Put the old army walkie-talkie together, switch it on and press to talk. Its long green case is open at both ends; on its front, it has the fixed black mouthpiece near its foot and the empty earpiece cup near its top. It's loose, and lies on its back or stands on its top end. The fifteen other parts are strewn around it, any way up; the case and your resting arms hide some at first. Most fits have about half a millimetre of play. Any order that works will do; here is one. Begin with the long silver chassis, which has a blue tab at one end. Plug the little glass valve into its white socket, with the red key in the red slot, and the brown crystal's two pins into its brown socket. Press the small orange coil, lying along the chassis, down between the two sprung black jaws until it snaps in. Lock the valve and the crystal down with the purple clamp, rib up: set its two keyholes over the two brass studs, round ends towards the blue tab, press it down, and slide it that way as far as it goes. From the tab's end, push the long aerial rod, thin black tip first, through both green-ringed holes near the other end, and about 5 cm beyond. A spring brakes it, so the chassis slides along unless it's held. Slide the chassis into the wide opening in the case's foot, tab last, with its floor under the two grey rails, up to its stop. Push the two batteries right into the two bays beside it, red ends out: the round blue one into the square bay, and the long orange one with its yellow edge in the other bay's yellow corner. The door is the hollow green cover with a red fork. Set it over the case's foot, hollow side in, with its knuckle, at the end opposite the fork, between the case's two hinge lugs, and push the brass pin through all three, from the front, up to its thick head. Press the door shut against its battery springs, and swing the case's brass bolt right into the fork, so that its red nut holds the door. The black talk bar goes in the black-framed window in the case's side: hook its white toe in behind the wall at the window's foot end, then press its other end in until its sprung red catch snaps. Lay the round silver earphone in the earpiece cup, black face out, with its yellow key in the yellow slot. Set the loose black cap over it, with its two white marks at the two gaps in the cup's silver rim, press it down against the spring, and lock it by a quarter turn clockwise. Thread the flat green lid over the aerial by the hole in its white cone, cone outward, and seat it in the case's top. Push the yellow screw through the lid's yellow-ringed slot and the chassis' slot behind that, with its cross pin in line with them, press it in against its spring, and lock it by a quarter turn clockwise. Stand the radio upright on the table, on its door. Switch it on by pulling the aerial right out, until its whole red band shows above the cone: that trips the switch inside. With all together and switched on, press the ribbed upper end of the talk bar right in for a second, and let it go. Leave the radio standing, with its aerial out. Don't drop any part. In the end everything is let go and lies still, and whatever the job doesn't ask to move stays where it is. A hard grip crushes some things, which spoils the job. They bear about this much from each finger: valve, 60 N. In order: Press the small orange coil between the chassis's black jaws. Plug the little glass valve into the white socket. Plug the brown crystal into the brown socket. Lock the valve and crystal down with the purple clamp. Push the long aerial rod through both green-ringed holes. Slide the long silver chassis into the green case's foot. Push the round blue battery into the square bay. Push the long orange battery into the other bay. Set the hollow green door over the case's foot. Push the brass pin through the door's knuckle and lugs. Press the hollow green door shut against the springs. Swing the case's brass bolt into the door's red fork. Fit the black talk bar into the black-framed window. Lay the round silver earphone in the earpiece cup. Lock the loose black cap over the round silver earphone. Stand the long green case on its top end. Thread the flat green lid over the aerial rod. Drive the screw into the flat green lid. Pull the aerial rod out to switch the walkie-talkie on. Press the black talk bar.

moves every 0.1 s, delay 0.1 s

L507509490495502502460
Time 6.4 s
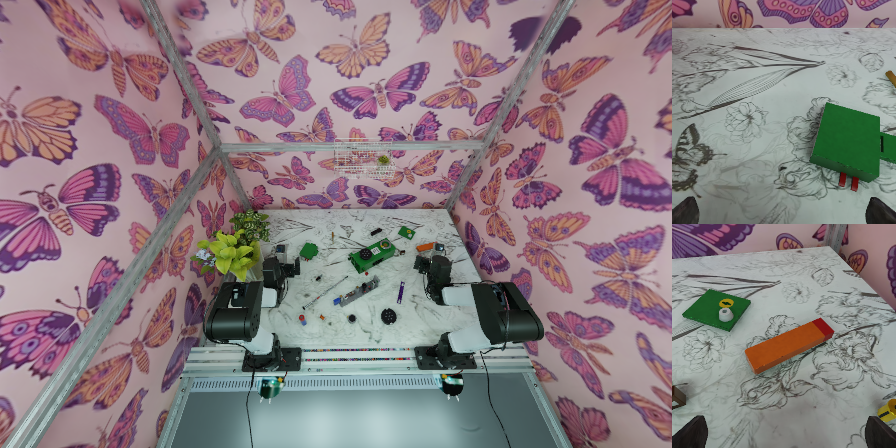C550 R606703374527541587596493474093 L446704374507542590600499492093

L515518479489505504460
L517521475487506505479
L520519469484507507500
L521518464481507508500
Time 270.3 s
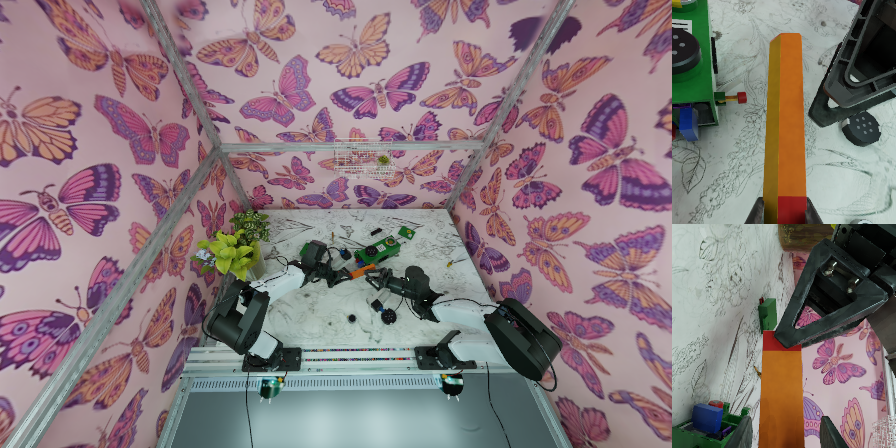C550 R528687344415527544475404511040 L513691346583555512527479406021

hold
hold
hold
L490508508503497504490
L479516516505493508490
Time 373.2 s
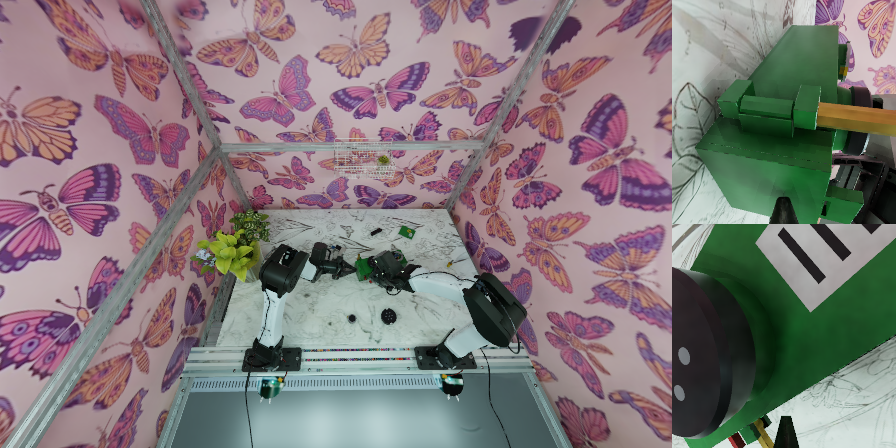C550 R541713353475586544583543464000 L521712362596527501527404499000

R491500488
R492500490
R492500490
R492500491
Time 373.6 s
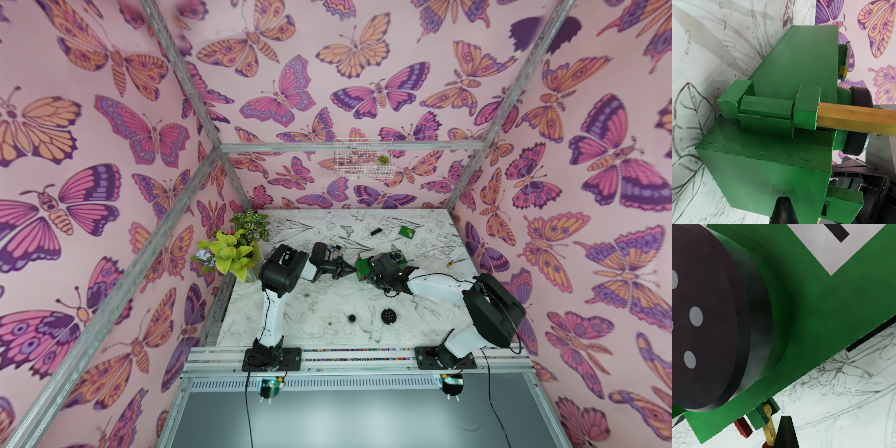C550 R539712351475586545583543464000 L521712362596527501527404499000

R491500491 L502500500
R491500491
R492500493
R492499496
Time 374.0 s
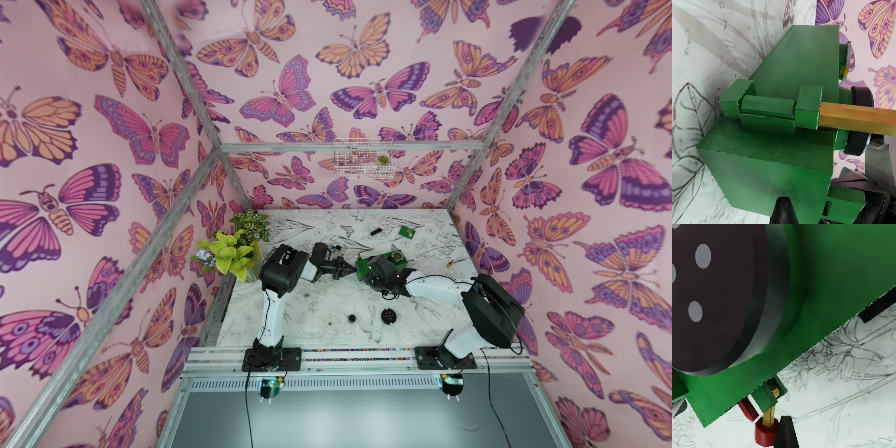C550 R536713349474586543583543464000 L522712362596527502527404500000

R492498498 L501499501
R491497500
R490495502
R490494504
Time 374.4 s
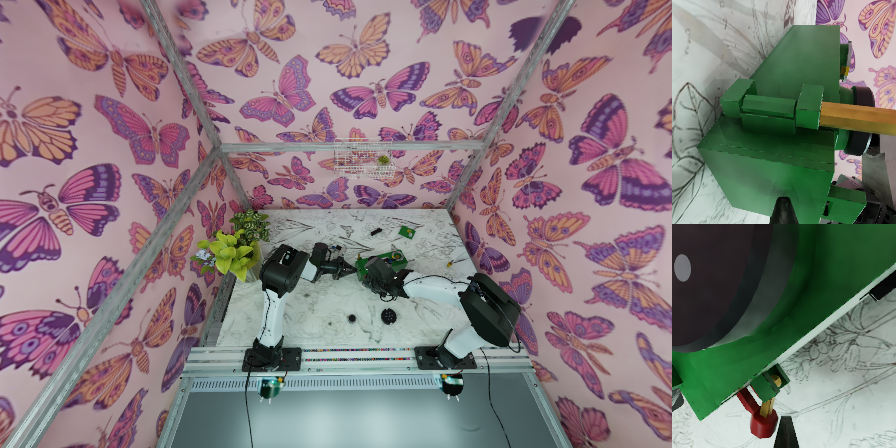C550 R534714348475587543583541463000 L522712362596527502527404500000

R490494505 L501499501
R489493508502501502500 L502499501
R489492511503501502500 L502499501
R489491510503500503500 L502499501
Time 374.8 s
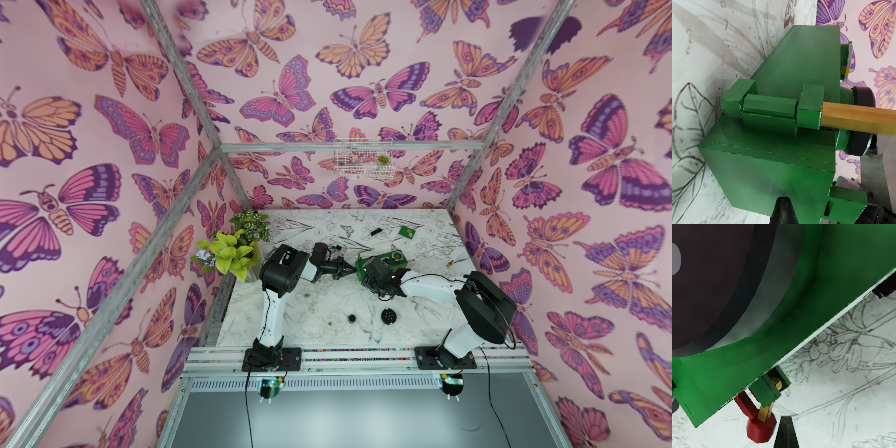C550 R534715348478588541584539462000 L522712362596527502527404500000

R489489510504500503500 L502499501
R489488509504500504500 L502499501
R489488509504500504500
R489488509504500504500
